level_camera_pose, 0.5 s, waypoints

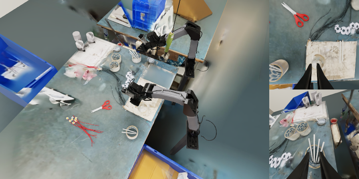R 35 1037 1066, -81 55 19, 38 25 89, 27. L -8 1010 535, -33 91 26, 42 -11 90, 14. Camera 1161, 0 85 52, 100 0 0
R509759516419555519538525589027 L498753384467591526542489590014

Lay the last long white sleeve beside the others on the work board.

R497756521415549521537527589015 L498753384467591527543489590012
